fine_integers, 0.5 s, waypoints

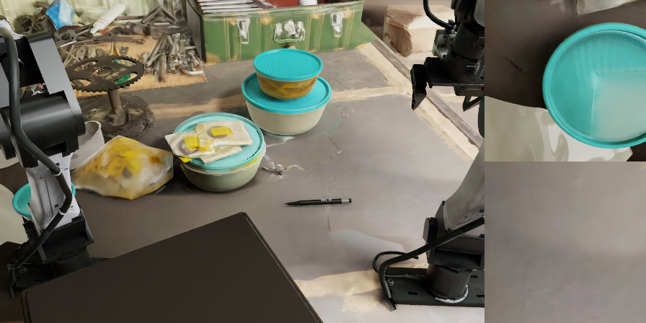R 277 -341 198, 35 0 -94, 0 -100 0, 91. L 167 445 137, 15 14 -98, -42 -89 -19, 91. Camera -527 -4 643, 80 4 -59, 5 -100 0
27660,-34066,19821,-30905,64,-5642,9072,16727,44541,13696,-28875,6599,-1727,9068

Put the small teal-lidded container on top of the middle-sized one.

27637,-34097,19806,-30960,171,-5625,9176,15263,40767,14180,-25945,13271,-1563,9180
